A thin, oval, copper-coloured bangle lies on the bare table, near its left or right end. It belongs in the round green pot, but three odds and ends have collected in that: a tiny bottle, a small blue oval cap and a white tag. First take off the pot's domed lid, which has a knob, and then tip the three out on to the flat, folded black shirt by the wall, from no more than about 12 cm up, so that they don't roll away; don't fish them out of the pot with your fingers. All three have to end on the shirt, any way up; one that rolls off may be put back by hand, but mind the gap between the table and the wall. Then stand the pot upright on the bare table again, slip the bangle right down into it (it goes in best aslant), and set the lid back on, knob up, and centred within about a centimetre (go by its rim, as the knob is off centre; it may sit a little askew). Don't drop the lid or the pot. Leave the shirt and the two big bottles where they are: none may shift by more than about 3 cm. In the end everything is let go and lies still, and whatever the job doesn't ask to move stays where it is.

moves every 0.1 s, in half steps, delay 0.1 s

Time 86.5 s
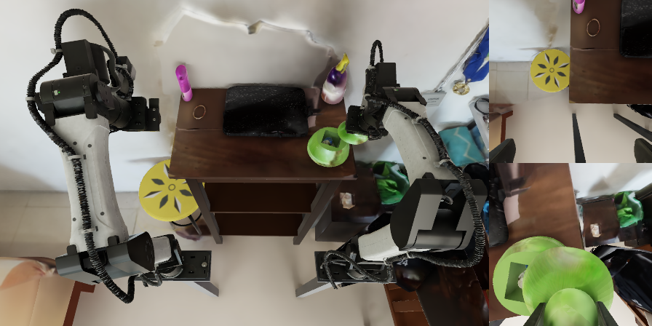C563 R580677364509592538598499479039 L435638348502587550600498500094

R575474485516492497490
R571474491518490497490
R571470495520490497490
R571468495522490495490
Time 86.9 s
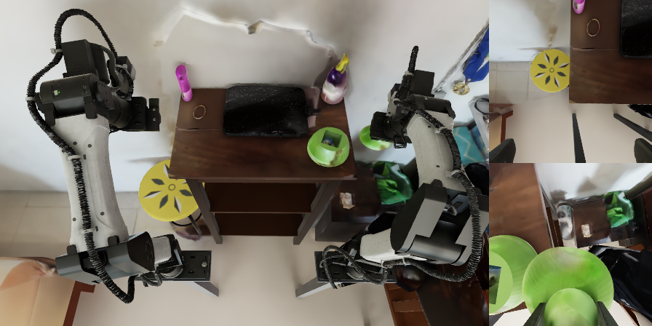C563 R594677361509591540597500477039 L435638348502587550600498500094

R564468496522490495490
R540468501520490495490
R532468506520488495490
R526468506518490497490
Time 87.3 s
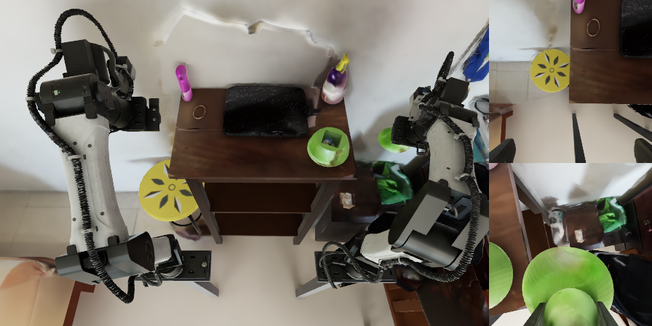C563 R605677359509589545598501478039 L435638348502587550600498500094

R530470504518492497490
R526472504516494497490
R518474507514494497490
R513476509512494497490
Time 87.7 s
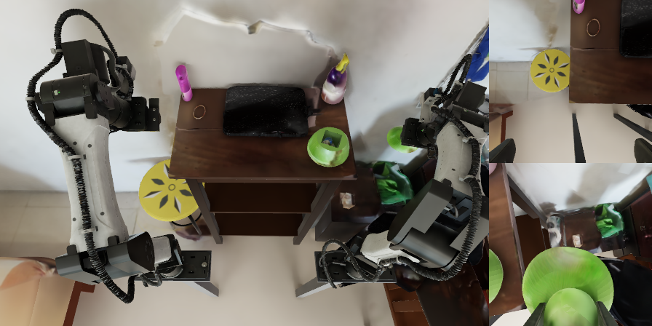C563 R610676358510587548598501479039 L435638348502587550600498500094

R511478509512494497490
R513478509512494497490
R515478509512496499490
R513480509510496499490
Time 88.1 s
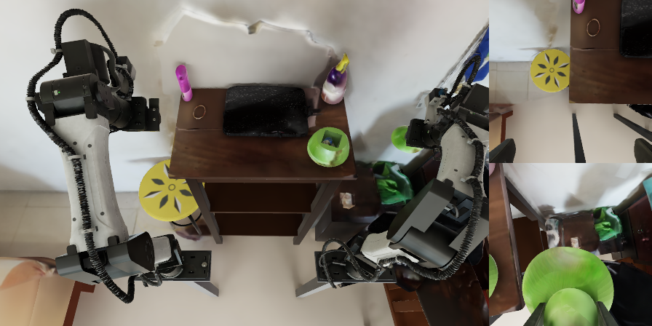C563 R613675357510586550598501479039 L435638348502587550600498500094

R507480510510496499490
R501482514508496499490
R499482514508496499490
R499482514508496499490
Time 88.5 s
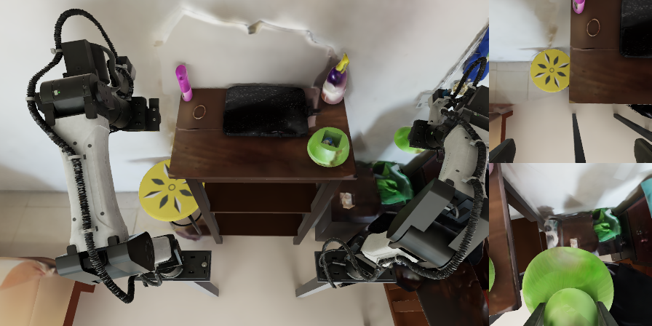C563 R614675357510586550598501480039 L435638348502587550600498500094

R499482514508496499490
R501482512508498499490
R501484510506498498490
R501486508
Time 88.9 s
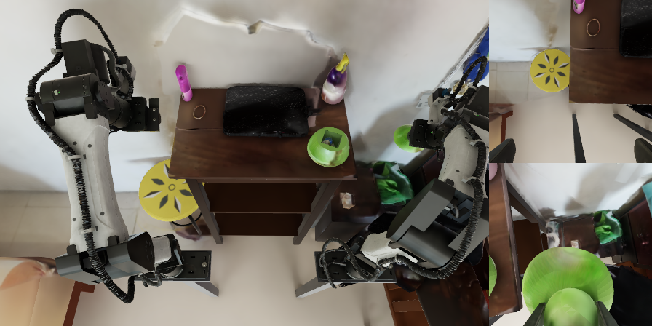C563 R614674358509585552598502481039 L435638348502587550600498500094

R502488506
R502490504
R502494502
hold
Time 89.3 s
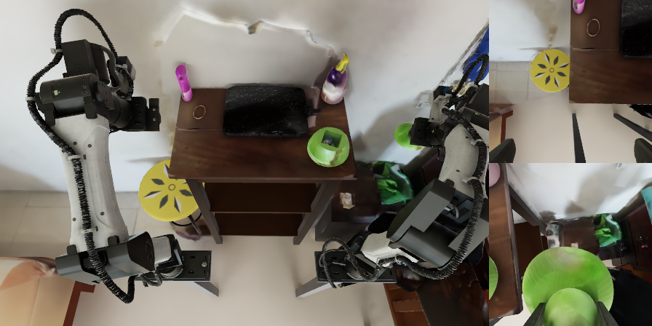C563 R614673359509584553598501481039 L435638348502587550600498500094

hold
hold
hold
L528512506502502500460
L555522510502506500460
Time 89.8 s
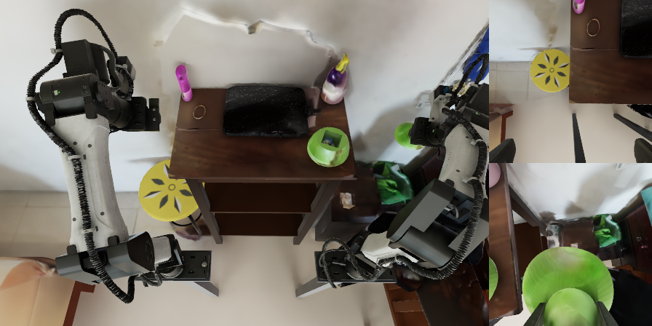C563 R614673359509584553598501482039 L436638349502587550600497500076

L575532515504506500475
L549516513508500501495
L543510517512496501500
L551510521514496501500
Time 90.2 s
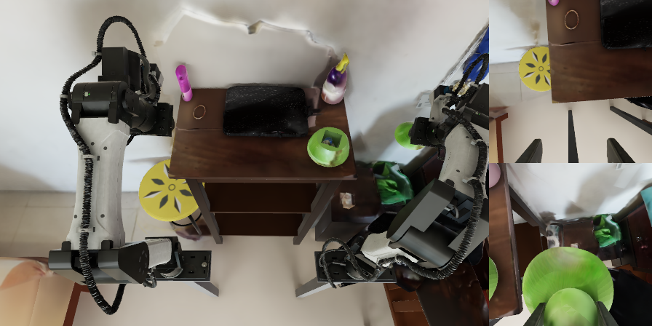C563 R614673359509584553598501482039 L448644350507588547600496493051

L569518521514498501500
L549512519512496501500
L543510523514494501500
L548510525516494499500
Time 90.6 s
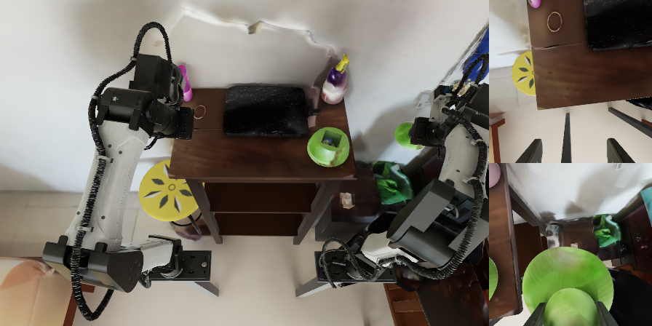C563 R614673359509584554598501482039 L458649351509587548599496489051

L567520524514498499500
L549512521512496499500
L548510525514494499500
L554516530512494501500
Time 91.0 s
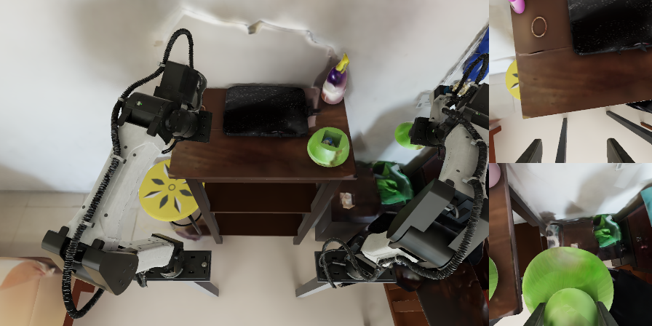C563 R614673359509584554598501482039 L468652352511585551599496485051

L570530531510498501500
L552526529508498501500
L550526529510496501500
L556522530512496499500
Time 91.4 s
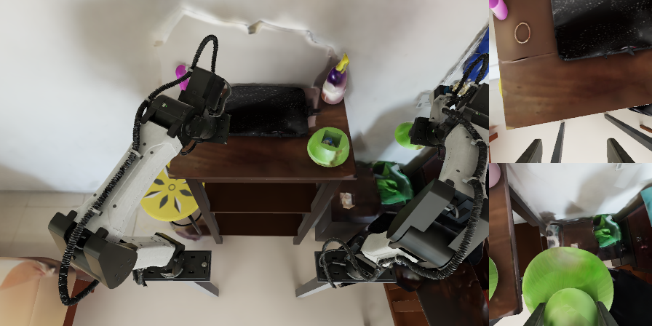C563 R614673359509584554598501482039 L478656354513585552598497482051

L574528531512500499500
L554524530508498501500
L554526530510496501500
L560524530510498499500
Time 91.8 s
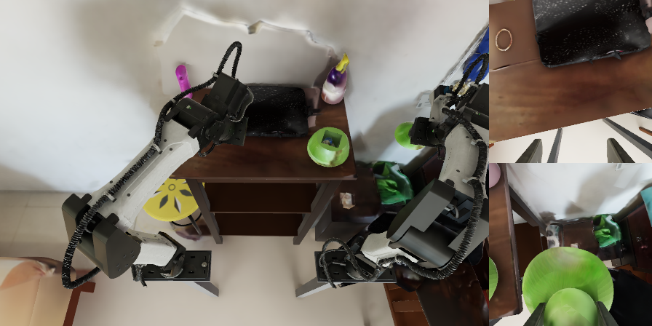C563 R614673359509584554598501482039 L489661357515584553598497478051

L576530529512500499500
L556526526510498501500
L556526528510498501500
L560524528510498499500
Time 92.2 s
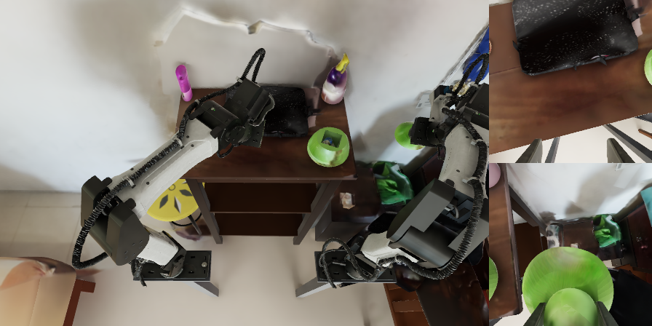C563 R614673359509584554598501482039 L499665358517582554597497475051

L576530531510500499500
L560522526510500499500
L562512530512500497500
L570504535516500495500
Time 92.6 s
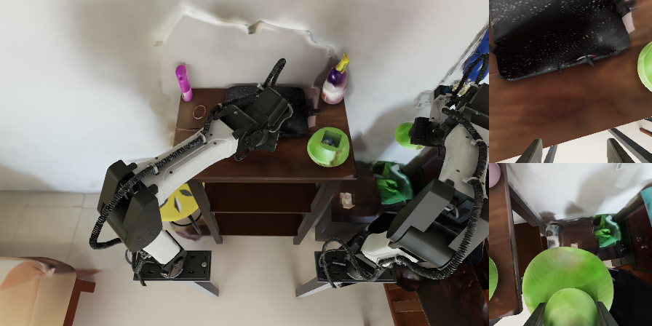C563 R614673359509584554598501482039 L509672360517583553596498471051

L586510538516500495500
L570504533514500495500
L568504532514500495500
L572500535514500493500
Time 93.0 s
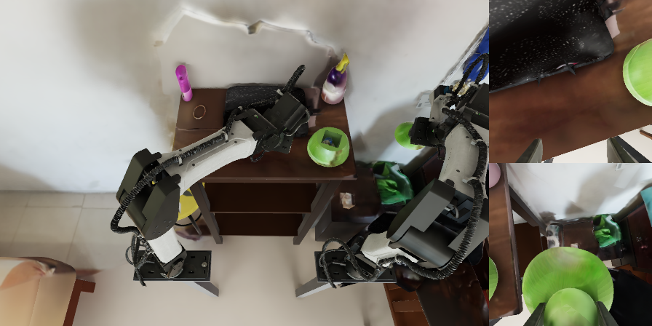C563 R614673359509584554598501482039 L519677361519582554595499468051

L588506538516500493500
L570506529512500495500
L568510528512500495500
L572506531512500495500
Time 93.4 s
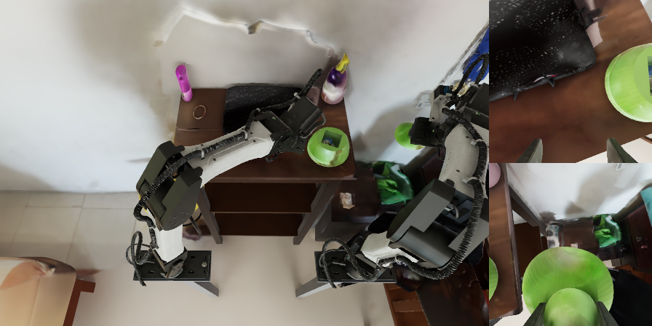C563 R614673359509584554598501482039 L529681364522581555594499465051

L586508536514502493500
L572508529512500495500
L561508524512500497500
L551502523512498497500
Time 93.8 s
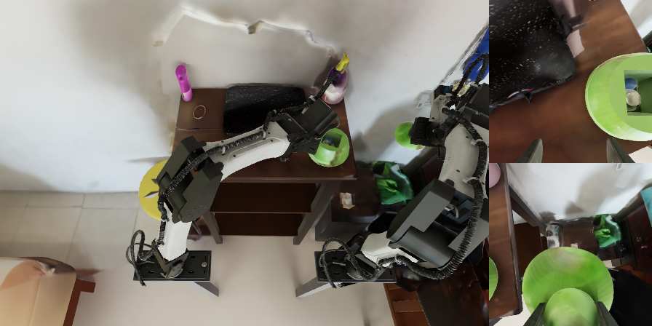C563 R614673359509584554598501482039 L539685366524579556592499462051

L550500525512498495500
L547502523510498497500
L539502521510498497500
L535500518510498497500
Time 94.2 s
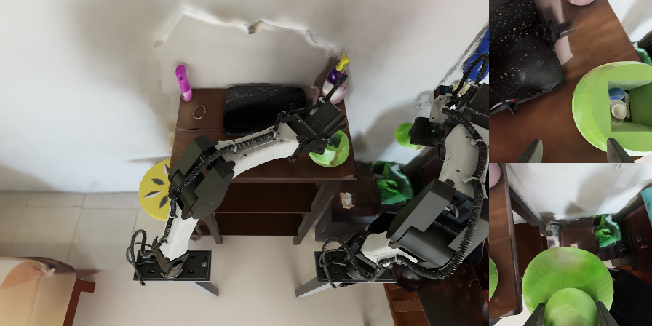C563 R614673359509584554598501482039 L545687368526578557592499460051

L529500516508498499500
L531498518508498497500
L531500518508498499500
L529502516508498499500
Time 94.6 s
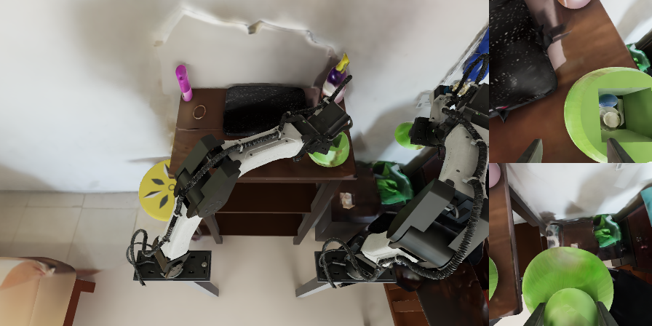C563 R614673359509584554598501482039 L548687368527577557592498460051

L525500514508498499500
L517500511508498499500
L513496513508498499500
L513494515508496499500
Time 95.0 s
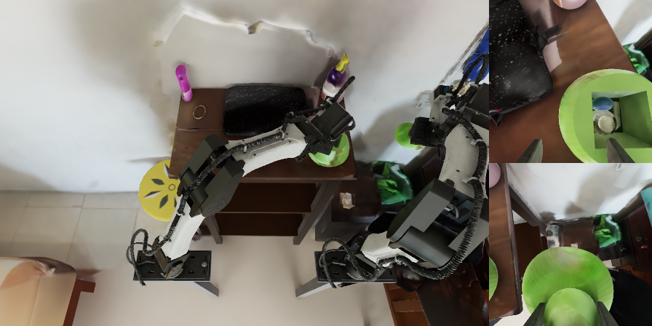C563 R614673359509584554598501482039 L550688369527577557591498459051

L511496513508496501500
L511496513508496501500
L509498511506498500500
L506498506
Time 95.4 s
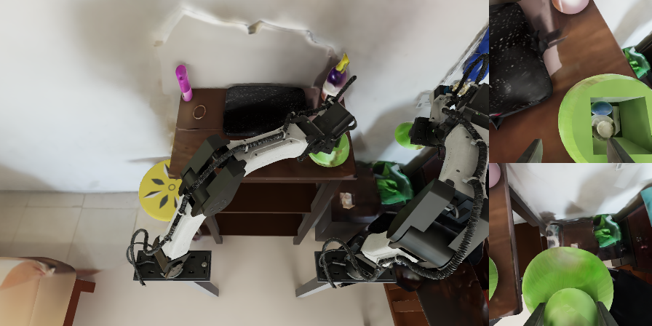C563 R614673359509584554598501482039 L551688370526576559592499460051

L504498504
L502496502
hold
hold
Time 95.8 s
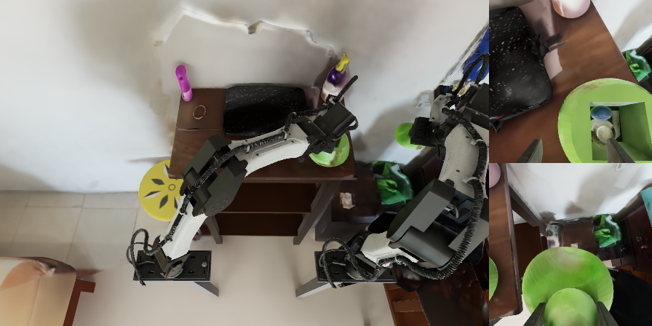C563 R614673359509584554598501482039 L551687370526575561592500461051

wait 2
L506508502
L510516505
L511526511
L509530515
L507522512
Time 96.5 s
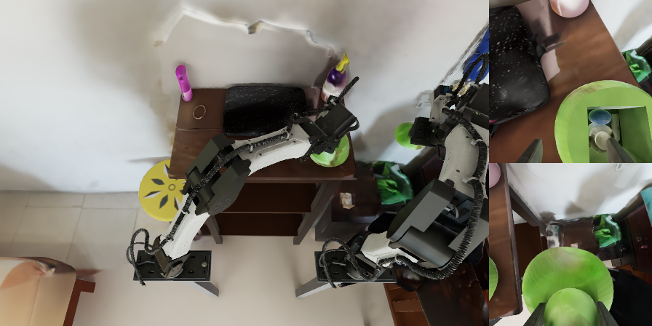C563 R614673359509584554598501482039 L553691371526576560592500460051

L505516516
L503510516
L505510518
L503508514
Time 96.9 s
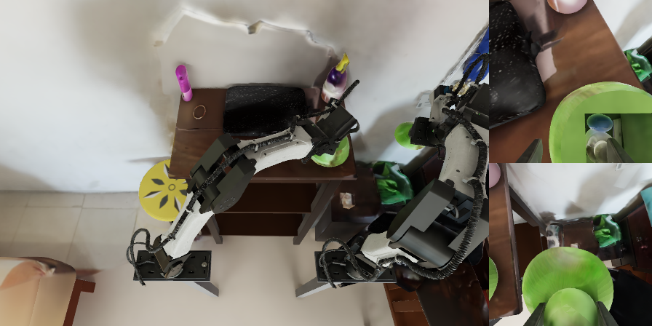C563 R614673359509584554598501482039 L554693372526575560592500460051

L501510514
L499512516
L501514518
L499514516
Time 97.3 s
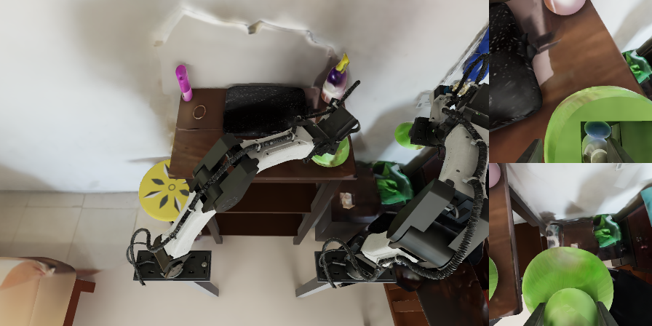C563 R614673359509584554598501482039 L555694373527575561592500460051

L495512512
L491510507
L491508507
L491508507
L491510507
L492508505
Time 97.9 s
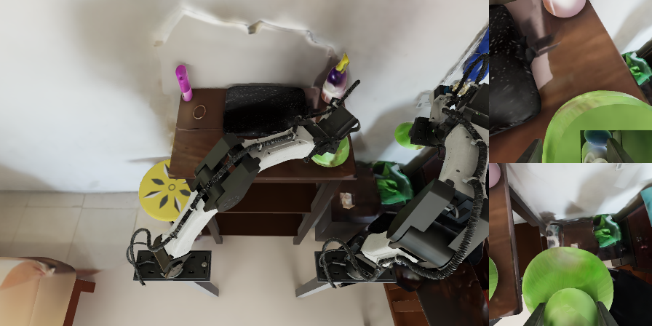C563 R614673359509584554598501482039 L555695375526574561592500461051

L496506502
L500506496
L502506494
L502504494
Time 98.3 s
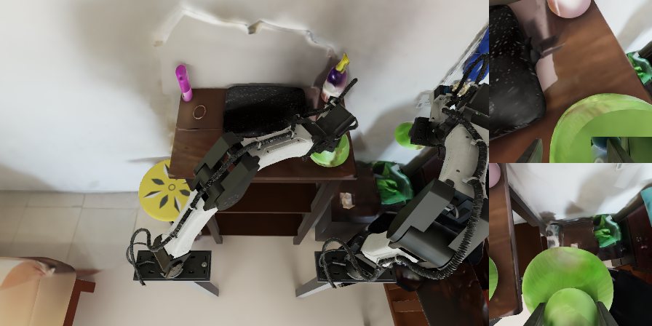C563 R614673359509584554598501482039 L555695376526575561592500461051

L500504494
L500504496
L500504496
L498504496
L498504496
L498504496
L498504498
L498504498500500500460
